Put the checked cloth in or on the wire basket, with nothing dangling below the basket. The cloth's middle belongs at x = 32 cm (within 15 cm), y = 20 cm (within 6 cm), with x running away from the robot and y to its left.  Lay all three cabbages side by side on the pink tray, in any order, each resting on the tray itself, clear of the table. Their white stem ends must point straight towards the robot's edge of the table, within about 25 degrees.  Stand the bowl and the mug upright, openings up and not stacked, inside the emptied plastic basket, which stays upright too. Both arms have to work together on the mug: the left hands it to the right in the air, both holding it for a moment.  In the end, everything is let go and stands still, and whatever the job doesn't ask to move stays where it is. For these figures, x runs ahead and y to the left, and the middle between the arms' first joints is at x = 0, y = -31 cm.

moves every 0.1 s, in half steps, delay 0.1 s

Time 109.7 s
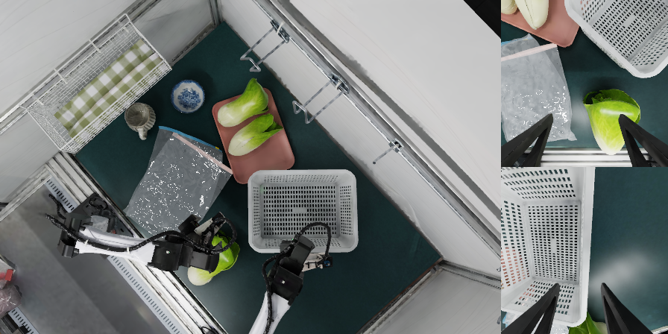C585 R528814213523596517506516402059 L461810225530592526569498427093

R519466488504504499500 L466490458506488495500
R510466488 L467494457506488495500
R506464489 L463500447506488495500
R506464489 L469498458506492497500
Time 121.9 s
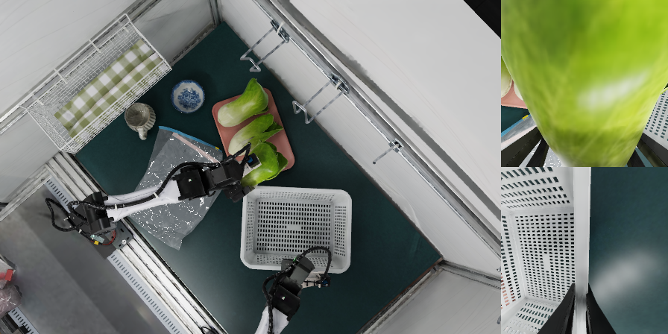C585 R530828199525595519498521402014 L489811271554583512549481415084

R492502486496496504490 L561508553513520488490
R490504490496496504490 L551530551510516493490
R492504494 L543542542509514497490
R492504494 L536524529509510495490
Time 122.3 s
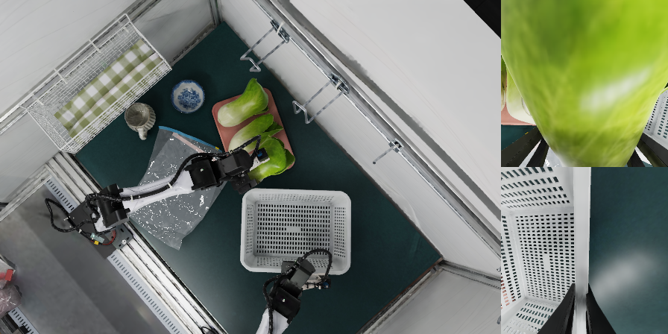C585 R530828197525595519499520402014 L494819277552585509543483411084

R492504494 L529530522506508495490
R492504494 L522534520503504497490
R492506494 L522520520506502495490
R492506497 L521528522504502496490
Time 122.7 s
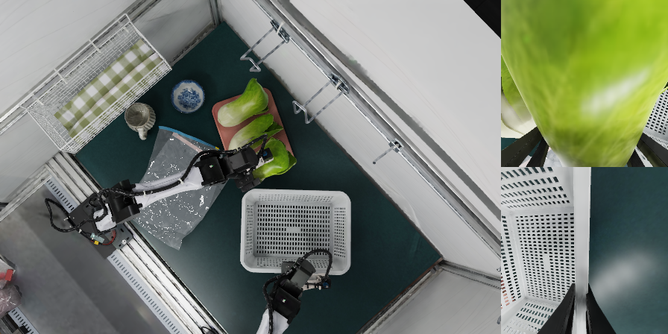C585 R530828197525595519499520402014 L495829277548588506541484410083

R492506497 L521524522504502496490
R493506496 L521516522506502495490
R496506496 L521516522506500495490
R496506496 L521510522506500492490
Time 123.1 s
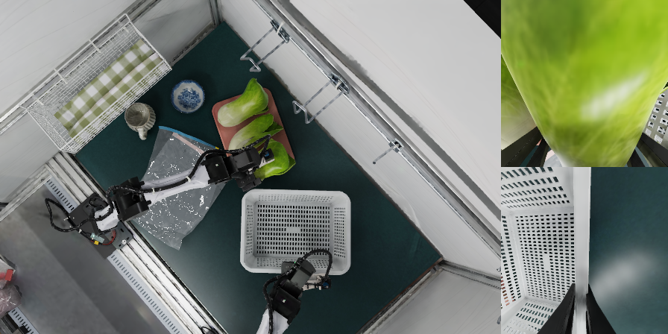C585 R530828197525595519499520402014 L495837277543590504542484411083

R494504497 L522504523506500492490
R494504497 L522502523506500492490
R494504497 L522502523506500492490
R496504496 L519506523506500492490
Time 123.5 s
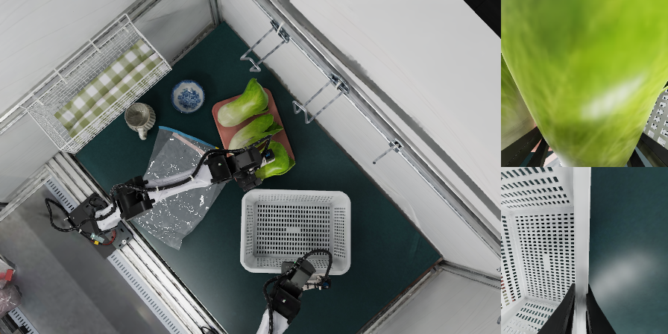C585 R530828197525595519499520402014 L495839277542591503542483411083

R496504496 L518510522506500495490
R496504496 L518516522506500495490
R494504497 L515518522507500496490
R494504497 L515518522507500496490
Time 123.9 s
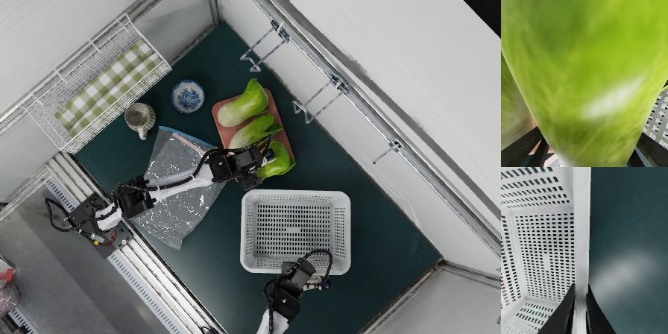C585 R530828197525595519500520402014 L495840278541591502542483411083

R494504497 L515516522509500495490
R494504497 L515516522509500495490
R494504497 L515516522509500495490
R494504497 L515516522509500495490
R496504496 L515516522509500495490
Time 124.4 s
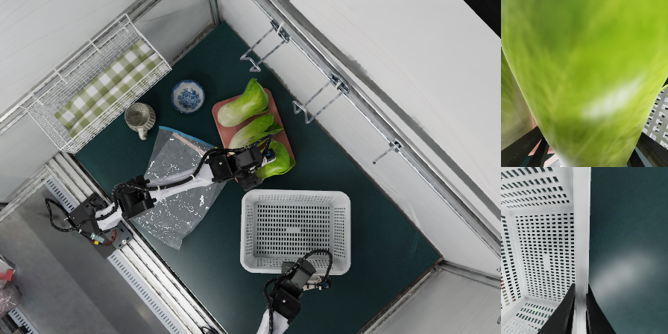C585 R530828197525595519500520402014 L496840278541591501542483411083

R496504496 L515516519506500495490
R496504496 L515514519506498495490
R496504496 L515514519506498495490
R496504496 L514514517507498496490
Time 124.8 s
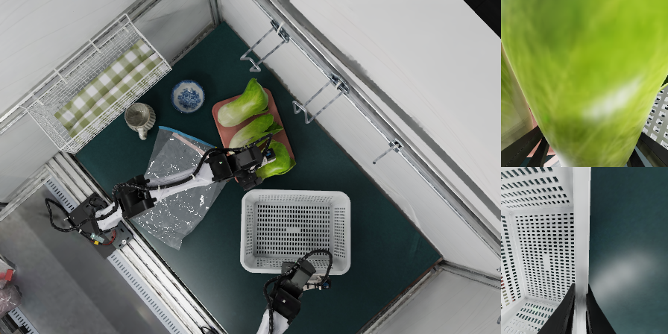C585 R530828197525595519500520402014 L496840278542591501541482411083

R496504496 L514514517507498496490
R497504497 L514514517507498496490
R497504497 L514514517507498496490
R497504497 L514514517507498496490
R497504497 L514514517507498496490
R497504497 L514514517507498496490
R497502497 L514514517507498496490
R499502499499500501534 L508506509503498497514
R500502500500500500534 L500500500500500500512
R505496509506500497526 L501500501500500500510
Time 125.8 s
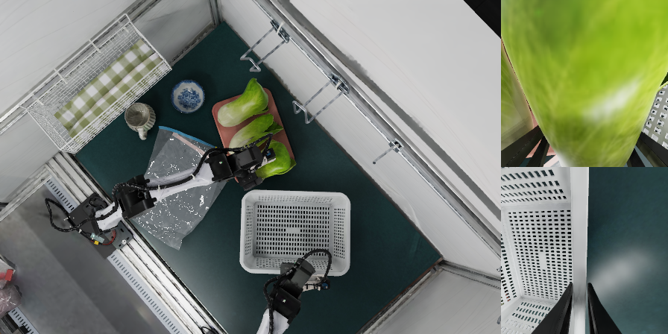C585 R528830194520597514500514401033 L496841278542591501541482411088

R524476535519502488500 L500494500
R531472542522504485500 L501484499
R533472543523504484500 L501484499
R529454539526504481500 L496466498502500493500
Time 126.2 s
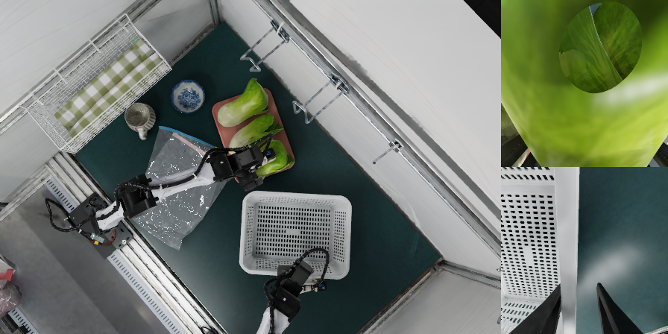C585 R526832191517598510500510400047 L496842278541591501542483411093

R523436533532502478500 L489448500503498492500
R516406526538502473500 L474414502505498487500
R511378523545500469500 L462378503508496482500
R509382530543496467500 L460360507509494478500
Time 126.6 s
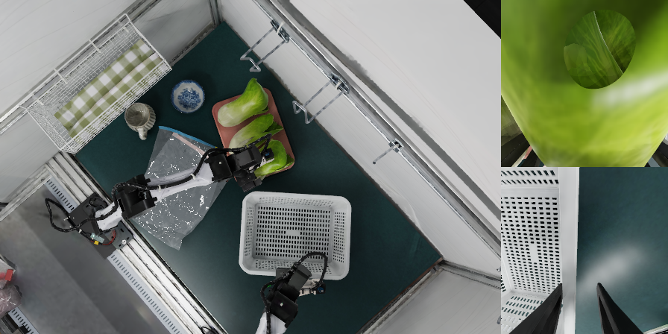C585 R524827190519597514501514401047 L493841278541591502542483411093

R510402534538490470500 L466362510509492478500
R507430543528478471500 L463398516508484482500
R504444545522466471500 L454438521505476487500
R500446552521458470500 L438464533502462490500
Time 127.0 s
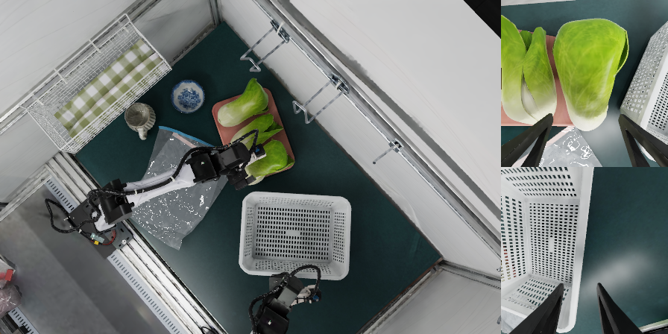C585 R521817189524594523509522403047 L489825280549587507543482412093

R500442555521452467500 L433464549503452486500
R495438559524448467500 L430456560508444482500
R492438562524448467500 L430450566509440478500
R502442558526462473500 L456448550511456479500
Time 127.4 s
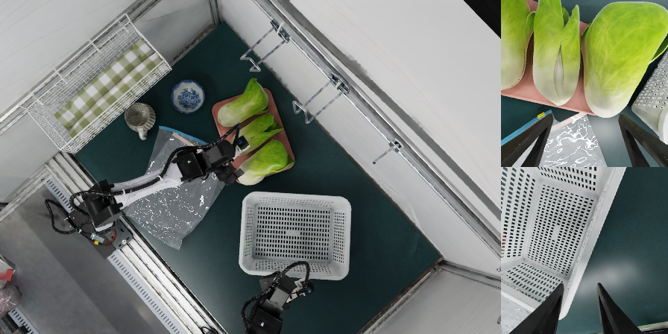C585 R516816190523594526533517407047 L477827285546587515561481423093

R502442561528464474500 L456454552512458481492
R500442561528462474500 L450460555512456481492
R498442562529466475500 L446466548510460485495
R495438565531462474500 L439462555510456485490
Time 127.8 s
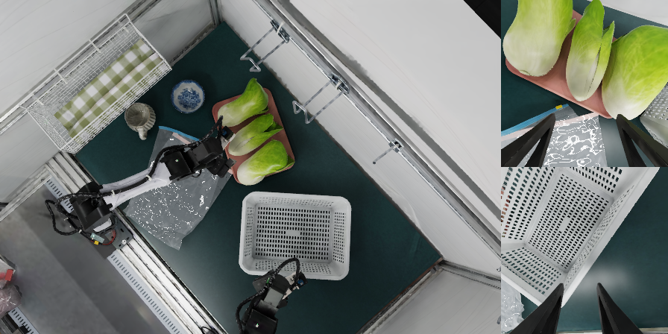C585 R512815192522593529552514416047 L469827291546585526574480436086

R494438563531460474500 L437460559512456483490
R497440564530464477500 L442462552510460485494
R492438565530462477500 L436466555512456486490
R490436565530460477500 L433466557512454486490
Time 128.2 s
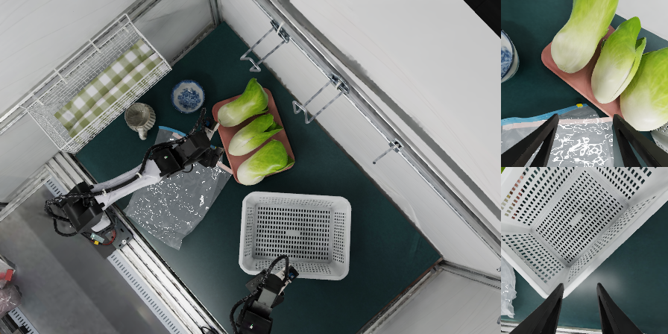C585 R508813193520593532567511427047 L459827298542583536584479450075

R492436565532466478500 L441468548512460486494
R491432563532462478500 L435468553512456486491
R488430563532460478500 L430468554513454485491
R490430562532464478500 L439468546512460486494
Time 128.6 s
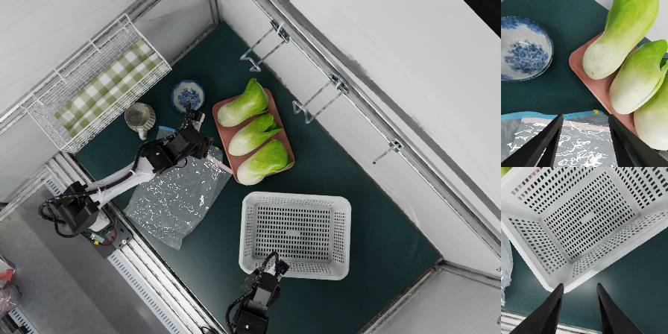C585 R504813195517592534580507440047 L450828305536582545592478467062

R485428563532462478500 L433468549513456488485
R484424565532460478500 L432468553513454488485
R490424565535466481500 L438470545513460488492
R488420566535464481500 L429470547513456488500
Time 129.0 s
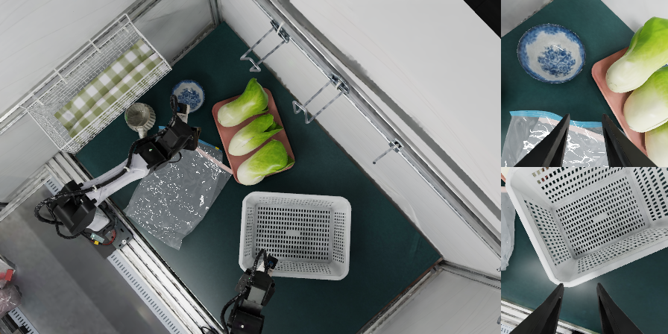C585 R499812196514592535590503457047 L440828312528580552596476485046

R487422565535462481500 L431470546513458488500
R485422566535464481500 L435468545512460489500
R487424565536468483500 L439468541513462490500
R491426563536472486500 L448470532513468490500
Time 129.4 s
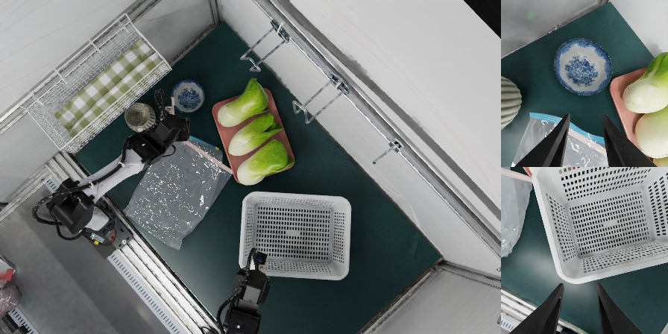C585 R496810197511592537596499473047 L431829318520579558597474502045

R495428562536476486500 L454472527512472492500
R497428561536480488500 L458474523510474493500
R497430561536482488500 L464474520510478493500
R500430561536486491500 L473474515510482493500
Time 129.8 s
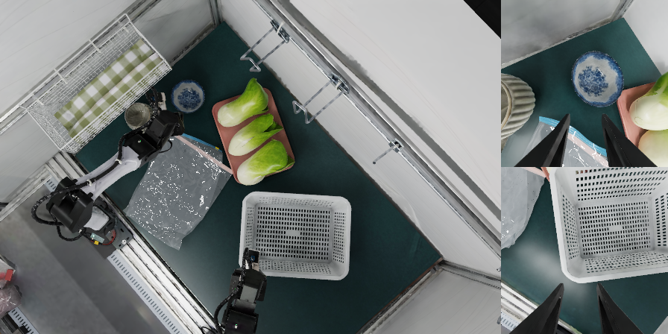C585 R493809198509592538599497485047 L426829322515578561595472513045

R502432561536488491500 L474476513510484496500
R502432561536490491500 L473478512510484496500
R501434562536490491500 L470480512509484497500
R500436561536488491500 L468480513509482497500
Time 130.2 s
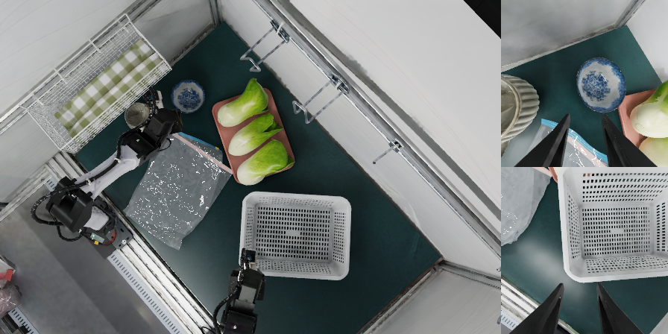C585 R492808198508592538599495490047 L424828324513577563594471517045

R502436561536492494500 L474480511509486497500
R507436560536494494500 L479480506507488496500
R507436560536496494500 L484482504506490497500
R507438560536498494500 L486482502507492499500
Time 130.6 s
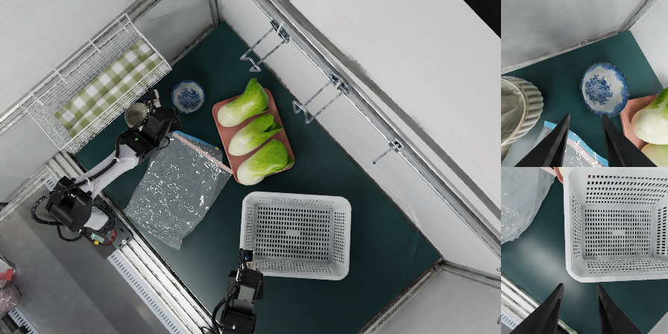C585 R491808198507592538600495494047 L422828325511576564593470520045

R507440560537498495500 L486482502507492499500
R508444555534498495500 L486482502507494499500
R508454550530500497500 L487482501506494497500
R507462540526500495500 L491482503506496497500
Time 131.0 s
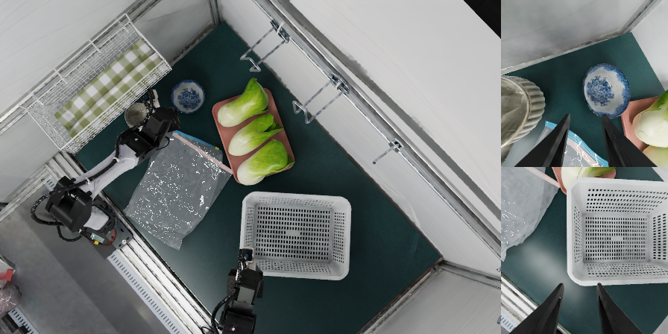C585 R491805201507590544600495494047 L421828325509576564593470522045

R508472531520500495500 L497482503
R506482521514500498500 L499490501
R505492514507500499500
R503498509
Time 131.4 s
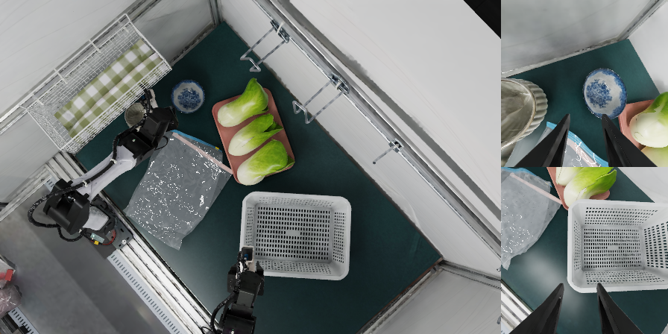C585 R492801205508585551600494494047 L420826325509574567592469522045

R503502503
R503504500
R503504500
R503504500
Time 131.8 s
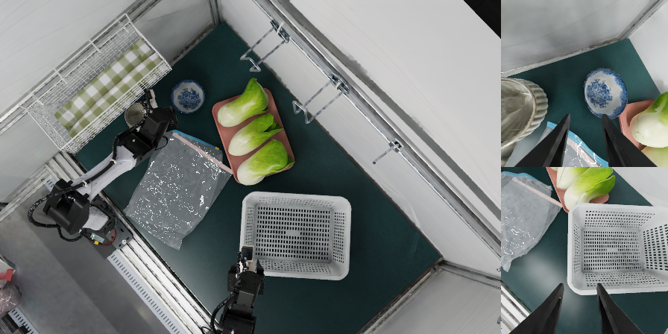C585 R492800206509585553600493494047 L420826325509574566592469523045

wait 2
R500504500
R499506499
R500504497
hold
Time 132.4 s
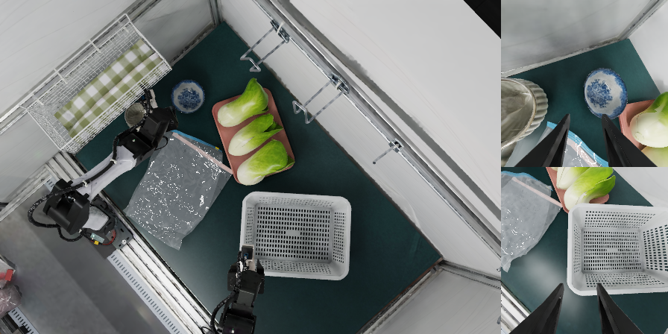C585 R492800206508585552600493494047 L420826325509574566592469523045

hold
R494500500499496499500 L500512514
R489500500499492496500 L498522527
R483498502497484494500 L499542545
R477496502497476491500 L505562558
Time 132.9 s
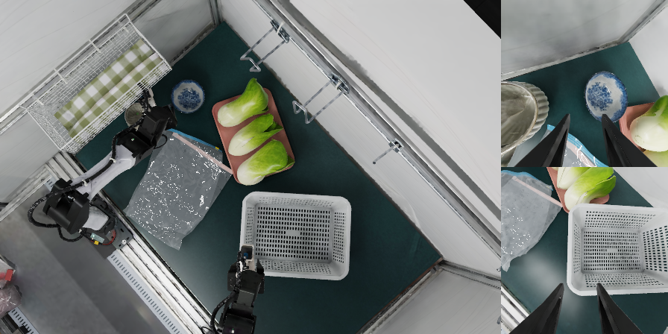C585 R492800206508585553600493496047 L418826328508573567592468524045

R469494505496468490500 L515568560497506503500
R464494506495464489500 L524554560500508500500
R462494506495460489500 L528534556503508497500
R460496504493460487500 L528526553504508496500
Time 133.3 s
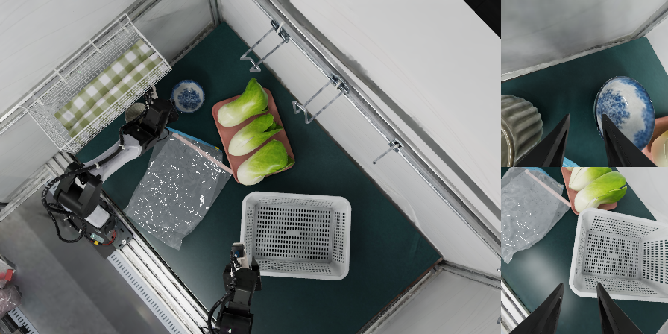C585 R488799208505585553599488510047 L417838334506576565592471526045

R459496503493458487500 L523518539503506497500
R458498502493458487500 L518512525503506497500
R458498502493456487500 L517506515501506499500
R459498500492456486500 L515504510501506499500
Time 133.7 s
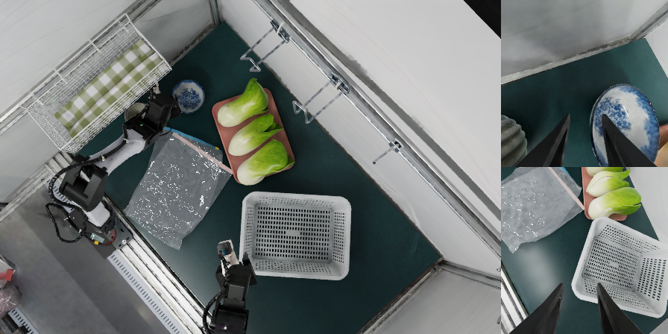C585 R483797209500585552594482530047 L418840339507575566592469525045

R458498502492456486500 L514506509500506500472
R458498502492456486500 L513508507500506500472
R458500499492456486500 L511506509500504500467
R459500497493458487500 L508506506500502500482
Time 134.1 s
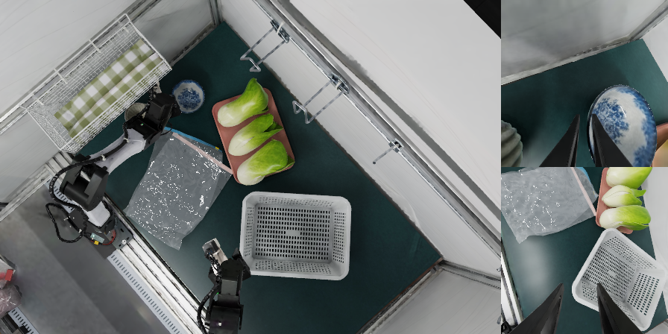C585 R478796211496587550584476549047 L420840340509574566592469523013

R458500496492458488500 L504504502499502501494
R458500496490458487500 L503504500499500501495
R458500499490456487500 L501486499499500501495
R458502496490456487500 L502466496
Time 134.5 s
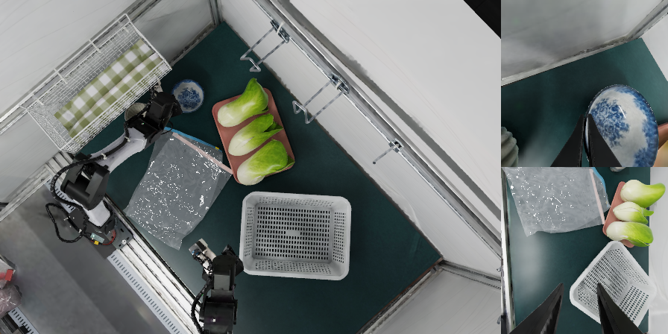C585 R472794213492588547570471565047 L420840340509574566593469522007

R459504494490456487500 L505452487503502500495
R458504493490456487500 L511440479507506499495
R461504493490458487500 L524430458516516499495
R462504492492460488500 L534422440521524499495
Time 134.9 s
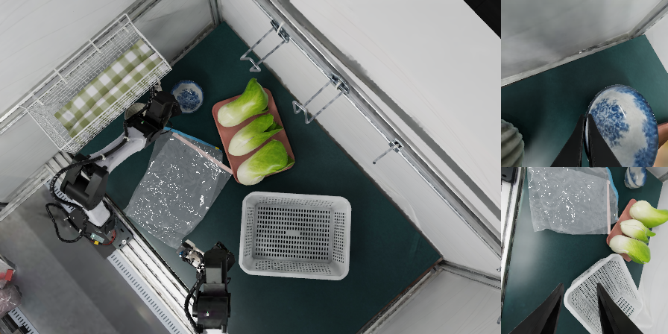C585 R467793214489589544553468579047 L420839339508576564593472522007

R471506489492470491500 L536432445521524499495
R475506488490474493500 L538434445523526498495
R476506489492476494500 L536434445523530495495
R478508491492478494500 L533436442521530494495
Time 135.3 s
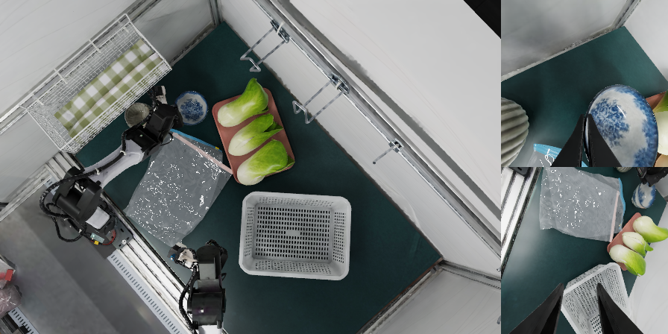C585 R463792215487590541539467586047 L424834329515573566596473508007

R479508489490482495500 L540426438519536491495
R481508488492484497500 L547422436514540489495
R483508488492488497500 L540430443513536490495
R488510487493490498500 L537434435507538490495
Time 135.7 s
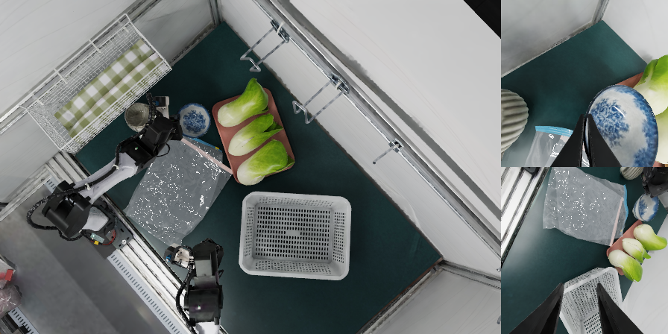C585 R461792216487591539531466589047 L429827320527570566596472490007

R489510488494494500500 L535444423502542493495
R492510488493496501500 L526454429499536496495
R492510488493498501500 L531456422499540496495
R492510488493498501500 L532458415496542496495
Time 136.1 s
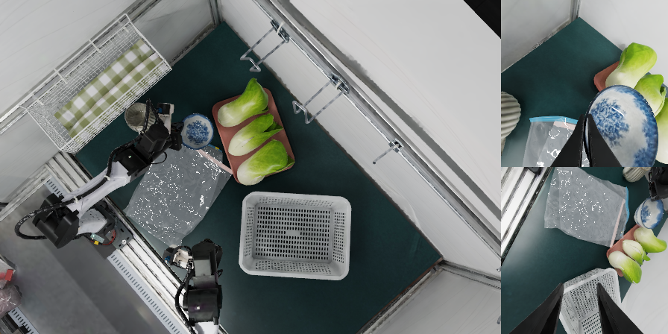C585 R461792215486591538529466590047 L434820312539569560592471473007

R493508490494498500500 L528464422496538496495
R495508494 L531464416499540496495
R499506496 L534466410499542496495
R500504497 L531468419499538496495
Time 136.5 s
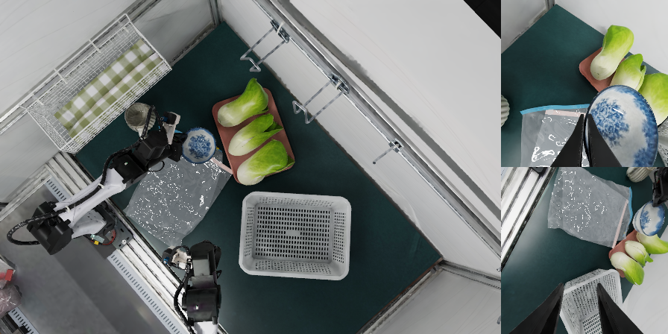C585 R460792214486592537528468591047 L438817301549572550586471458007

L532472415499540496495
L532474412500540497495
L531474419502538496495
L534474413502540496495
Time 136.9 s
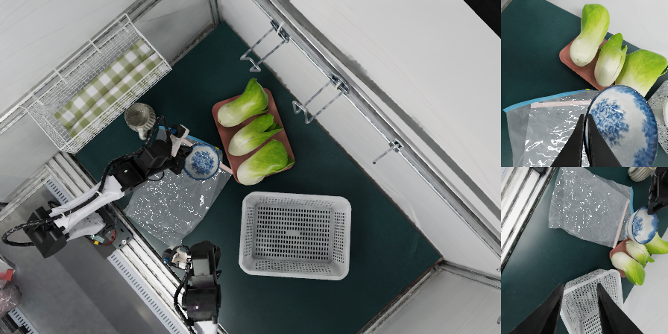C585 R460793214486592536528469591047 L443816290556574538577471443007

L532474412500540494495
L529474417500538494495
L531472413502540493495
L532468412500540492495
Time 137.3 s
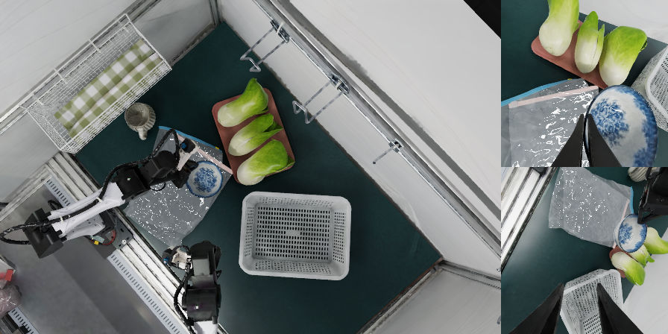C585 R460793214486592536528469591047 L448816278560575526565472430007

L531468419500538492495
L531464416499540490495
L532460418499540490495
L532456420499538490495
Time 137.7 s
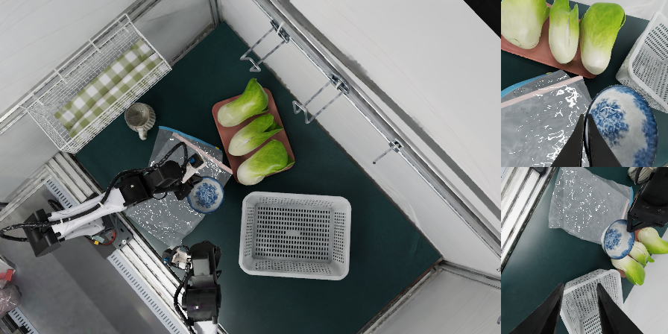C585 R460793214486592536528469591047 L452817267563577513552471419007

L531458427498534489495
L525466438497528491495
L520474445497526491495
L517476451496522493495
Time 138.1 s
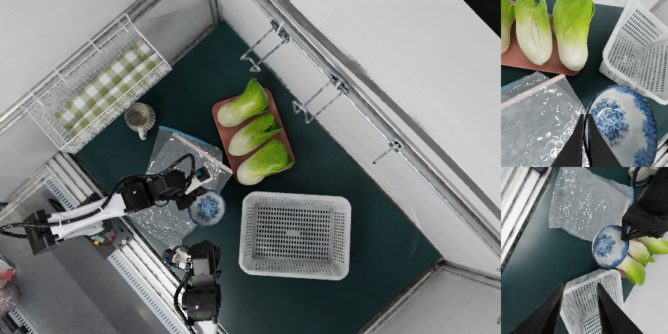C585 R460793214486592536528469591047 L456814257565576503538470413007

L515476458496520493495
L515474467497516491495
L515474469497514491495
L514474468497514491495
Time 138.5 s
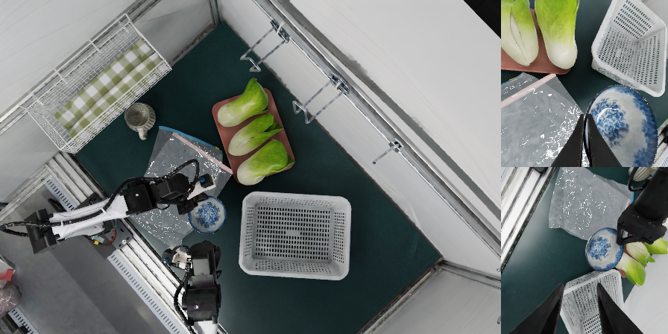C585 R460793214486592536528469591047 L458814253564577497532470410007

L514474468497514491495
L515474467497514491495
L512476472497512491495
L511476476497510491495
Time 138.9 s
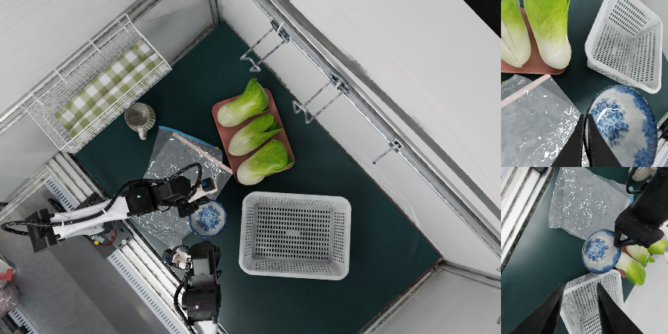C585 R460793214486592536528469591047 L459814251564577494528470409007

L508476482497508491495
L509474483497506491495
L508476485497506491495
L508474485497506491495
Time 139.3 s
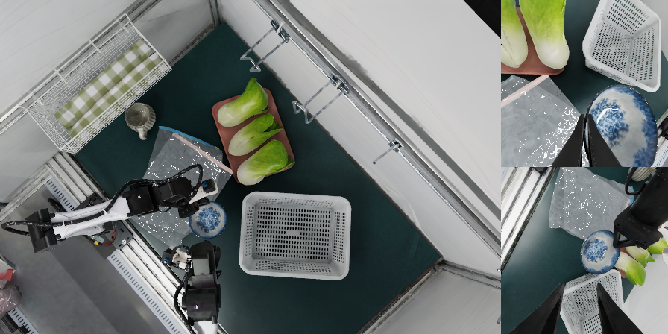C585 R460793214486592536528469591047 L459814250564577493527470409007

L506478486497504491495
L505482490499502493495
L503484494
L501486499
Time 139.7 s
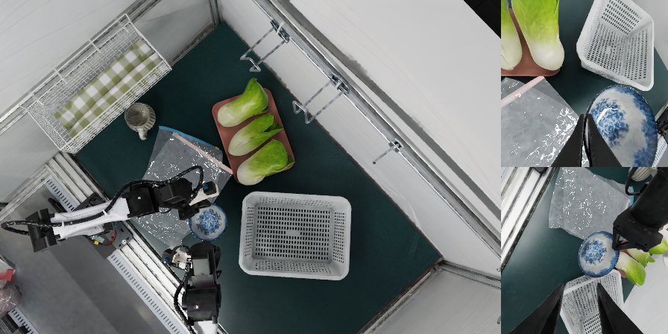C585 R460793214486592536528469591047 L460813248565576491524468408007

L501488501
L501492501
L503498503
hold
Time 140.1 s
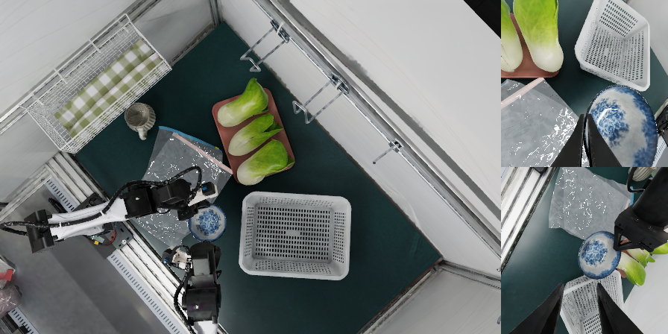C585 R460793214486592536528469591047 L460811248566574491523468408007

hold
hold
hold
hold
